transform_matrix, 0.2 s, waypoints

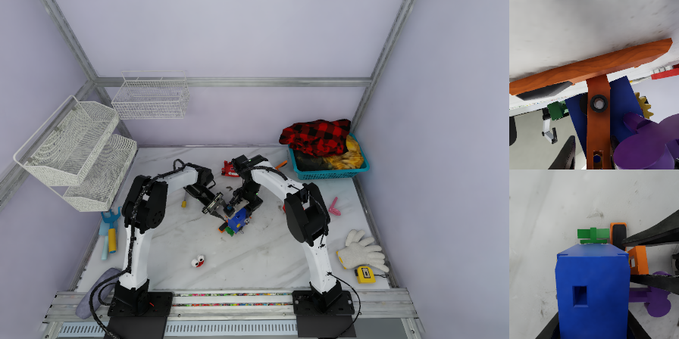R 302 -31 94, -23 26 -94, 68 73 4, 47. L 296 34 73, -48 -71 -51, 70 -67 27, 30. Camera -105 -70 883, 62 -1 -79, -1 -100 1
right matrix: -0.695 0.680 -0.234 0.302 0.628 0.732 0.263 -0.031 0.350 0.036 -0.936 0.094; gripper: 0.047
left matrix: 0.529 0.698 -0.483 0.296 0.229 -0.665 -0.711 0.034 -0.817 0.266 -0.511 0.073; gripper: 0.030

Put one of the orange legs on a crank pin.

right matrix: -0.693 0.679 -0.242 0.302 0.626 0.734 0.265 -0.030 0.357 0.032 -0.933 0.094; gripper: 0.000
left matrix: 0.525 0.706 -0.476 0.294 0.216 -0.651 -0.728 0.032 -0.823 0.280 -0.495 0.083; gripper: 0.031
